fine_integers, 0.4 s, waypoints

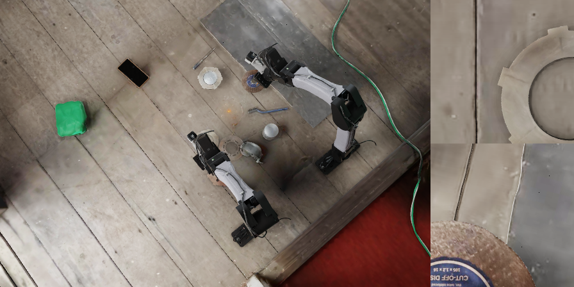R 467 -175 67, 46 10 -88, 24 -97 2, 44. L 358 210 38, 37 2 -93, 2 -100 -1, 0. Camera 167 309 1461, 13 -11 -98, -63 -78 0
46740,-17486,6672,-29850,-3622,-7506,4439,35789,21026,3778,-30649,-325,-5968,0

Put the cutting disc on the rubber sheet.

47743,-23580,8506,-30053,-732,-8633,4198,37441,20382,4711,-30493,-373,-7399,0
